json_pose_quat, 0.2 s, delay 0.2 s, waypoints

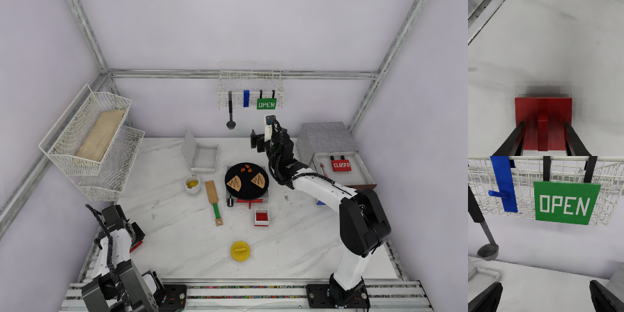R 520 -77 288, 98 14 -12, 15 -98 8, 91. L 179 434 32, 24 24 -94, 71 -71 0, 37. Camera -126 54 890, 65 -1 -76, 0 -100 1
{"right": {"position": [0.520, -0.077, 0.288], "rotation": [0.021, -0.744, -0.084, -0.663], "gripper": 0.091}, "left": {"position": [0.179, 0.434, 0.032], "rotation": [0.064, -0.910, -0.377, -0.161], "gripper": 0.037}}

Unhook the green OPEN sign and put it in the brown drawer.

{"right": {"position": [0.538, -0.087, 0.332], "rotation": [-0.001, -0.680, -0.027, -0.733], "gripper": 0.092}, "left": {"position": [0.179, 0.434, 0.033], "rotation": [0.065, -0.908, -0.383, -0.159]}}
